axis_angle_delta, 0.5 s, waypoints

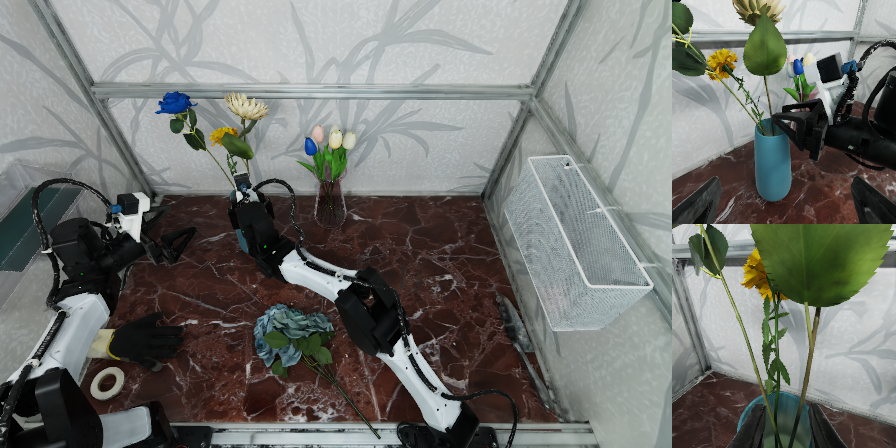R 517 167 249, 94 34 -2, 34 -94 0, 28. L 378 282 299, 76 -64 -10, -65 -76 2, 95. Camera -115 -63 885, 64 0 -77, 0 -100 0

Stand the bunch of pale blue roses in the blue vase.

right position: -18.6 -10.1 -3.0; rotation: -0.47 0.71 0.52 19.2; gripper: 2.8
left rotation: 0.49 -0.46 0.74 0.1; gripper: 9.5
